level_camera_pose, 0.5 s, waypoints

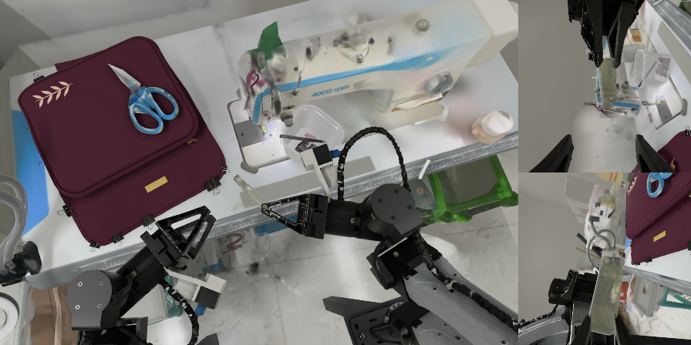R 9 561 119, -99 6 15, 10 96 25, 21. L -95 557 103, 73 1 68, 0 100 -2, 60. Camera 751, -1 95 31, 100 1 0
R502640280401506515510596525021 L476639276573501568500600498060

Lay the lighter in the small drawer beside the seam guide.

R498639279401498516501598521010
